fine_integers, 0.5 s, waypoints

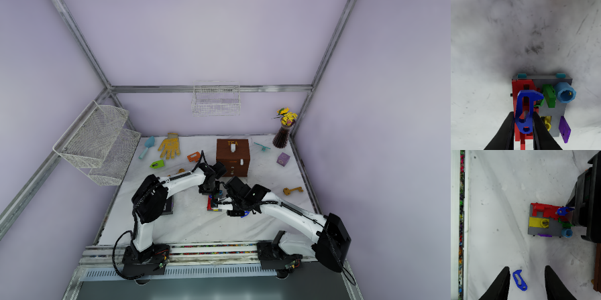R 166 -71 133, 15 41 -90, 98 4 18, 39. L 276 20 52, 8 0 -100, -4 -100 0, 19. Camera -109 -49 904, 63 -2 -78, -3 -100 0
16583,-7052,13252,-19659,-21357,-6132,3869,27593,1973,5184,31369,-698,1190,1932

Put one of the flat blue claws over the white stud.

16586,-7049,13253,-19651,-21351,-6160,3954,27898,1953,5408,31331,-844,1267,1272
